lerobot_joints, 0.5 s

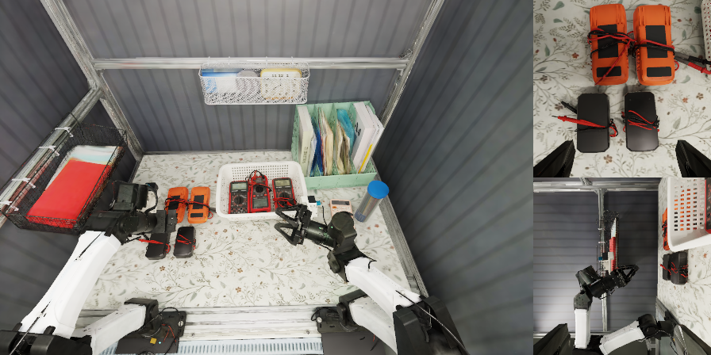R joints 16 59 17 41 -50 91, 239 -96 226, 39 92 0, -2 1 -100, 86. L joints -6 62 58 -56 -5 -5, 267 289 182, 50 1 -87, 1 -100 0, 85. Camera -119 -49 873, 63 -1 -78, -3 -100 0
{"right_j1.pos": 16.3, "right_j2.pos": 58.5, "right_j3.pos": 17.2, "right_j4.pos": 41.4, "right_j5.pos": -50.1, "right_j6.pos": 91.1, "right_grip.pos": 99, "left_j1.pos": -5.5, "left_j2.pos": 62.2, "left_j3.pos": 58.1, "left_j4.pos": -56.0, "left_j5.pos": -4.5, "left_j6.pos": -5.0, "left_grip.pos": 98}

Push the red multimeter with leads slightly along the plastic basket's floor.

{"right_j1.pos": 16.3, "right_j2.pos": 58.5, "right_j3.pos": 17.2, "right_j4.pos": 41.4, "right_j5.pos": -50.1, "right_j6.pos": 91.1, "right_grip.pos": 100, "left_j1.pos": -5.3, "left_j2.pos": 62.0, "left_j3.pos": 57.9, "left_j4.pos": -54.8, "left_j5.pos": -4.0, "left_j6.pos": -4.9, "left_grip.pos": 100}
